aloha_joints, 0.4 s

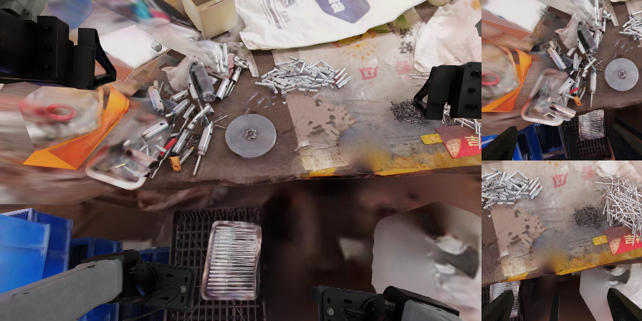R joints -10 76 78 -61 -5 -9, 321 -272 228, 51 0 -86, 0 -100 0, 91. L joints 13 77 98 -83 6 12, 276 274 301, 48 0 -88, -1 -100 -1, 92. Camera 53 1 545, 40 10 -91, 12 -99 -6
[0.230, 1.339, 1.704, -1.450, 0.111, 0.213, 1.00, -0.181, 1.335, 1.361, -1.067, -0.089, -0.157, 0.99]

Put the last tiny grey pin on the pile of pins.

[0.230, 1.339, 1.704, -1.450, 0.111, 0.213, 1.00, -0.181, 1.344, 1.361, -1.066, -0.089, -0.157, 1.00]
